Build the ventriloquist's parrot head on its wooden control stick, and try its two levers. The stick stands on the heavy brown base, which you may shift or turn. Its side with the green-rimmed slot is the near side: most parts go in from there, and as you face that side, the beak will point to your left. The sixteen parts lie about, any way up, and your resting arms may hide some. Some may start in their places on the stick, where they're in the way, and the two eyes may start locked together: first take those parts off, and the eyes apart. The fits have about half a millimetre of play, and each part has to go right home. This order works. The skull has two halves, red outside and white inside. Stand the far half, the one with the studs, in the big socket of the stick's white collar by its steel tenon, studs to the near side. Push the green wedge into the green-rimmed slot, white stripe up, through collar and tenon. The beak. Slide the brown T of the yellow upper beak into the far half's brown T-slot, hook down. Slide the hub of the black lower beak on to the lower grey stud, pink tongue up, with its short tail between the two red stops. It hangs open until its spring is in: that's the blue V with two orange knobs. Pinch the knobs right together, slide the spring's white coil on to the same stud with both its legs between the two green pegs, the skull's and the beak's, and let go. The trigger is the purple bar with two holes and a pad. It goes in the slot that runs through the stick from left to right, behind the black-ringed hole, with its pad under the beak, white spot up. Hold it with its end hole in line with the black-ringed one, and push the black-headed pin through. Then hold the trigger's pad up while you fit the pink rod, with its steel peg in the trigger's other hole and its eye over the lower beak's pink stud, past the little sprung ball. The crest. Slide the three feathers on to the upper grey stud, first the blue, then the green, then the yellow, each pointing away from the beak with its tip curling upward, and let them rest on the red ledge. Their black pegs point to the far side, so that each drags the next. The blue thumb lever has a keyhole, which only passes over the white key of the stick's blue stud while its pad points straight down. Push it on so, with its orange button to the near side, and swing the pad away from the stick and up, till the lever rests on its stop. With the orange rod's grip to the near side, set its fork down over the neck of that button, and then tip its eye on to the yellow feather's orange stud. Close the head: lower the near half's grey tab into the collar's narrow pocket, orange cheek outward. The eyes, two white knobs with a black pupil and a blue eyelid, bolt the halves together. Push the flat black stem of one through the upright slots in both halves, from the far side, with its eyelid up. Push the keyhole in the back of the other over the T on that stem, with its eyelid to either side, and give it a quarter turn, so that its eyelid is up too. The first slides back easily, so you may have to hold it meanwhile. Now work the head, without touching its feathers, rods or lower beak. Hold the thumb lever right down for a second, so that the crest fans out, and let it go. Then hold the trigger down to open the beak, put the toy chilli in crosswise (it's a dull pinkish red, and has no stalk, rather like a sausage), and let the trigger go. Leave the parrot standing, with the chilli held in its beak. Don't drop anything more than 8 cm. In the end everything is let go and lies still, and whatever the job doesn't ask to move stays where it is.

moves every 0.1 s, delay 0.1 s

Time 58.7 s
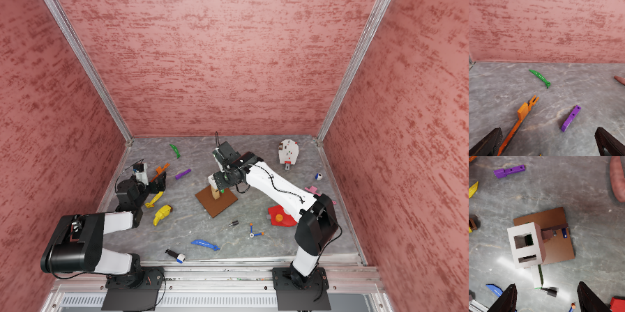C551 R488674360471589534587510549055 L410688381514525596599491488090

R481501507507489498500
R481501507507490498500
R481501507507490499500
R482501507506491499500
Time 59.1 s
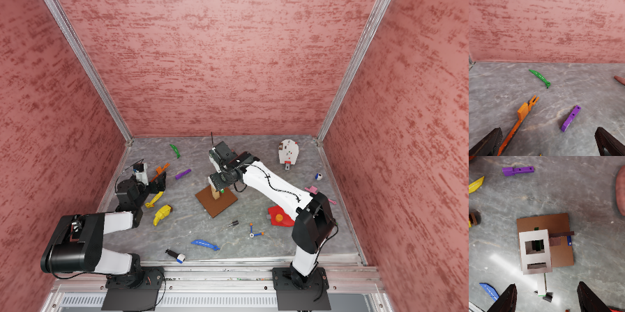C551 R485675361470589535581505558055 L410688381514525596599491488090

R485501506505494500500
R488501505503496500500
R489501504503498501500
R489501503
